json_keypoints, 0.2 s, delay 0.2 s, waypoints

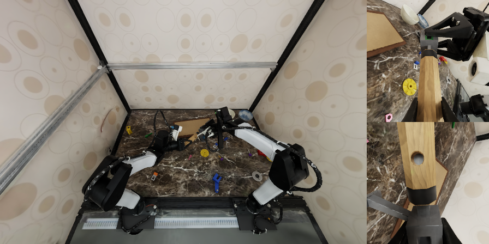R 390 -68 174, 39 55 -74, 59 47 65, 35. L 309 27 164, 36 -89 -28, -52 -43 73, 28. Camera -55 64 799, 63 -1 -77, -1 -100 0
{"right": {"points": [343.5, -133.8, 262.9, 373.8, -81.3, 155.7, 406.5, -55.4, 191.8]}, "left": {"points": [266.1, 134.2, 197.5, 296.3, 16.7, 181.9, 321.1, 37.4, 146.9]}}

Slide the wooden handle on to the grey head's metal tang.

{"right": {"points": [340.5, -125.2, 264.6, 375.1, -59.7, 169.7, 386.8, -50.1, 182.7]}, "left": {"points": [274.2, 124.1, 198.8, 312.3, 12.7, 173.5, 322.8, 21.4, 158.9]}}
